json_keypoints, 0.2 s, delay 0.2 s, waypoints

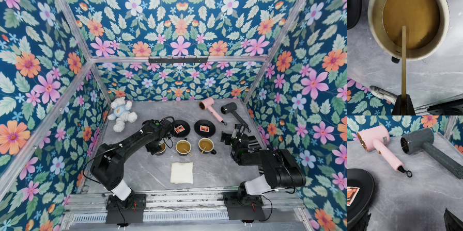R 369 -323 80, 91 -10 -41, -12 -99 -3, 96. L 245 195 124, 11 31 -95, -82 -51 -26, 5. Camera -126 67 876, 64 -2 -77, -2 -100 0
{"right": {"points": [260.0, -311.0, 129.4, 375.9, -265.2, 82.2, 361.6, -380.4, 78.2]}, "left": {"points": [232.2, 157.9, 237.9, 235.2, 188.4, 121.2, 255.7, 201.2, 127.8]}}

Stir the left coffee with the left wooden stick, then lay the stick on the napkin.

{"right": {"points": [260.0, -311.0, 129.5, 376.0, -265.2, 82.3, 361.6, -380.5, 78.3]}, "left": {"points": [248.7, 160.0, 247.8, 255.0, 206.1, 136.8, 274.2, 209.8, 141.2]}}
